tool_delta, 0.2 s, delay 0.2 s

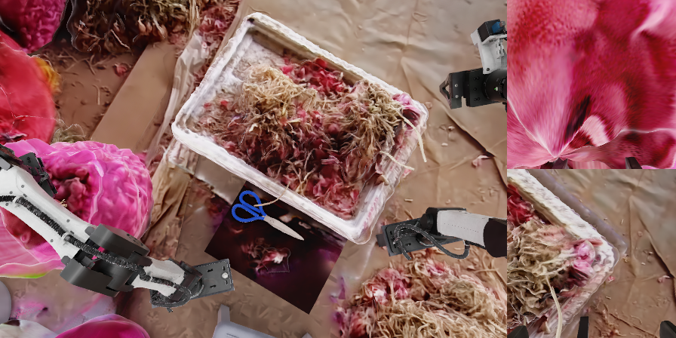R 440 743 357, -9 89 45, 98 0 20, 94. L -459 860 169, -15 98 10, -45 -16 88, 36. Camera 1391, 1 97 23, 100 -1 0

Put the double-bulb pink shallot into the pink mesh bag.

R500500500 L500500497499501501496
